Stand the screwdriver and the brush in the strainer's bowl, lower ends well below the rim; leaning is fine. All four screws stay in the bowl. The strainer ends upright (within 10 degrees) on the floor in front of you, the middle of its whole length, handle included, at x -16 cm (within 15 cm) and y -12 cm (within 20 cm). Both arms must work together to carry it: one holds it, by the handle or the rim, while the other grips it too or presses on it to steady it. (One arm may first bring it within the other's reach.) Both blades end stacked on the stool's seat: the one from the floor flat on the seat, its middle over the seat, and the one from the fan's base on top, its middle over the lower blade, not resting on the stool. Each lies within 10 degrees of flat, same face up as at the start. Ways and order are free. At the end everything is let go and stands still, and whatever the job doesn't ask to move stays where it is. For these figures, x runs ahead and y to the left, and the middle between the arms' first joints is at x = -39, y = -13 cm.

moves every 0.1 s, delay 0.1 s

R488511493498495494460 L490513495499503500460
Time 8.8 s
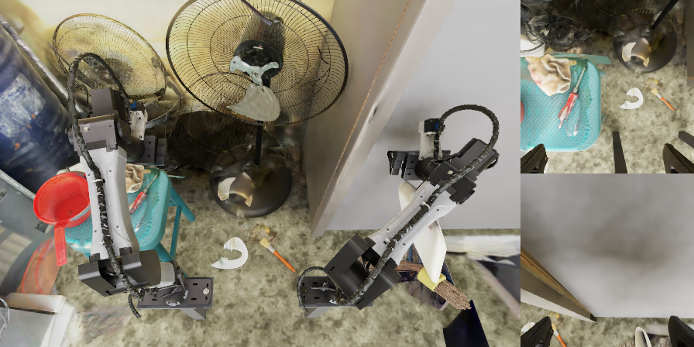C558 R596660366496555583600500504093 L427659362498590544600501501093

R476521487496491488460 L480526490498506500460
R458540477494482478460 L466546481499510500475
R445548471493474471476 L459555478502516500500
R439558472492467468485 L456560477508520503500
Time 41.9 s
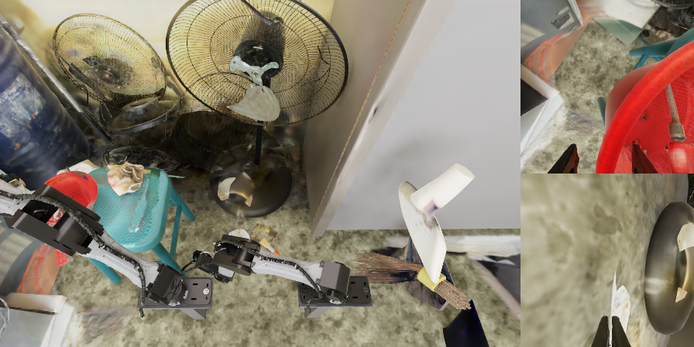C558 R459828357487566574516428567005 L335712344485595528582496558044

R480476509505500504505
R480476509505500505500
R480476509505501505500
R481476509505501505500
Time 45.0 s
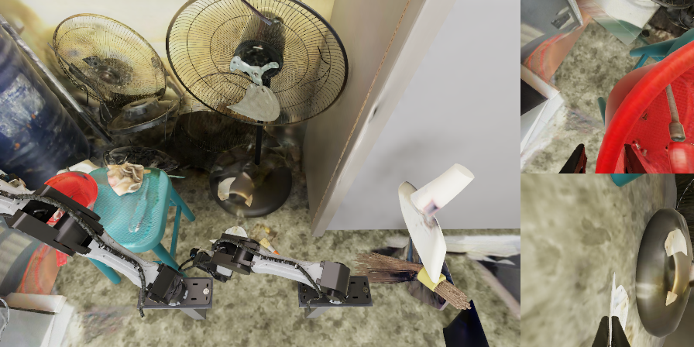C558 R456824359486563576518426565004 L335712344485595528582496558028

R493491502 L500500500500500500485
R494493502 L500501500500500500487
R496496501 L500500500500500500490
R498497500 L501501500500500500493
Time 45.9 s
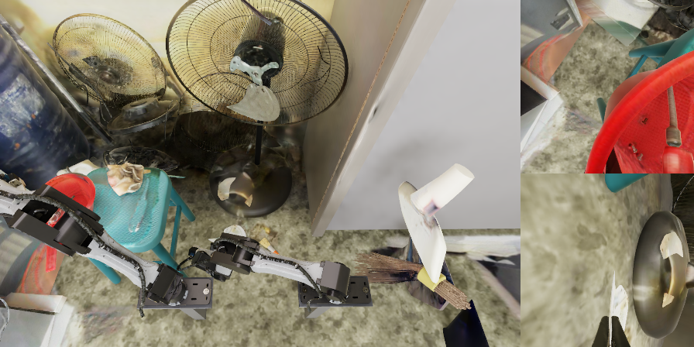C558 R455822359485562577519426564004 L335712345485595528582496558005

R502445511501493499496 L501465500
R494424516502488501496 L500452500
R486410518505484502496 L502450499
R478405517507480504496 L506454498
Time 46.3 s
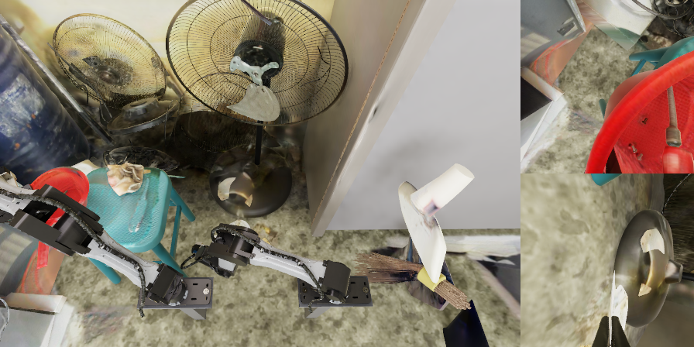C558 R460807361485563576510424565004 L333701345482594529582497557005

R474406510510477502496 L510474496498500496496
R476410505512475500496 L511489495497500495496
R475410502515474499496 L511500495497500495496
R475408500517474500496 L508501496498500496496
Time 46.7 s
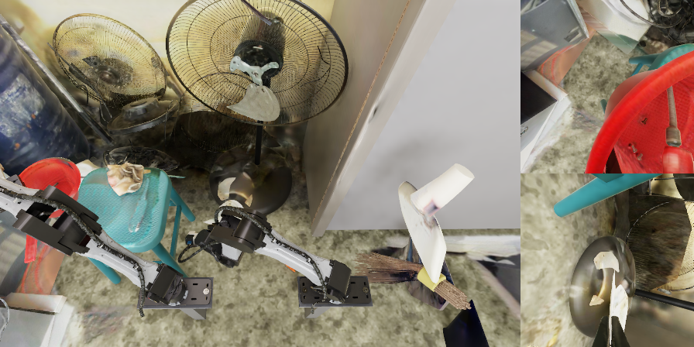C558 R456776364470555578499418557004 L334692345483594529582497558005

R472405498520474500496 L504498498
R469402496522473501496 L502495499
R462403491523469502496 L501494500
R458405486524465501496 L501495500
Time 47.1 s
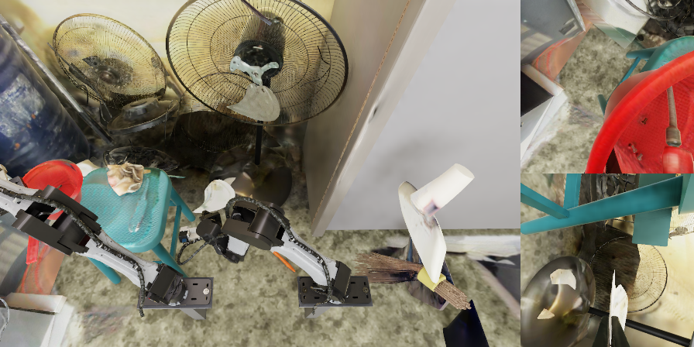C558 R450747364452541578486409539004 L335693345485595528582496558005

R447416477525455501496 L501495500
R438425470525447499496 L501495499
R433445461522440499496 L501496499
R428457454519436500496 L501495500
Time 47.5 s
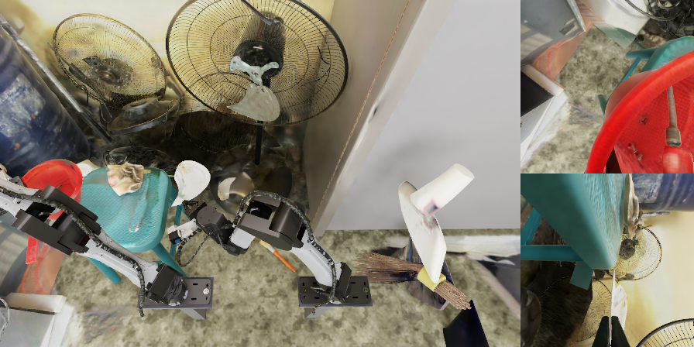C558 R436721359425525562477403511004 L335693345485595528582496558005

R431473446513434501496 L502495500
R438487440507433501496 L501495500
R453517440494442498496 L501495500
R468545442483451493496 L501495500
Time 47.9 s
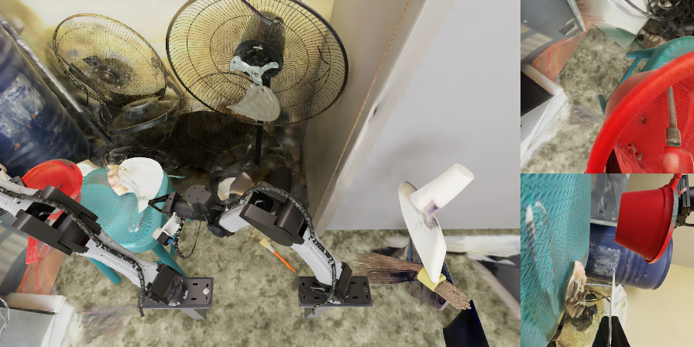C558 R415705349402513515485402484004 L335693345485595528582496558005

R486557454481465490496 L501495500
R496552466483476491496 L501495500
R500538478488485494496 L501496500
R499526486492490498496 L501497500
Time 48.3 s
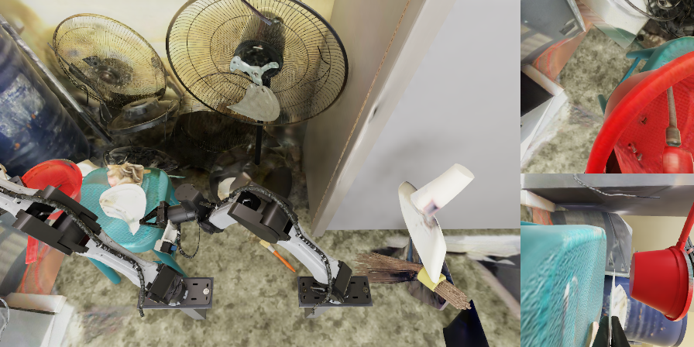C558 R409718339403520483481402491004 L335693345485595528582496558005

R498521490495493499496 L501498500
R499522492496494500496 L501498500
R499518493496494500496 L501498500
R498513493497495501496 L501498500
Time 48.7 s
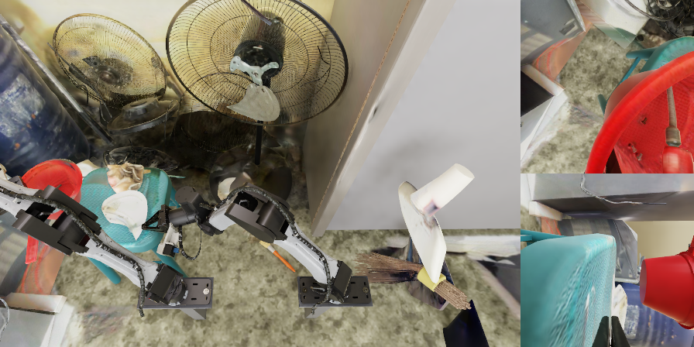C558 R410723337404522480479402494004 L335693345485595528582496558005

R498508493497495502496 L501498500
R498506494497495502496 L501498500
R498507495497495501496 L501498500
R498508494497495501496 L501498500
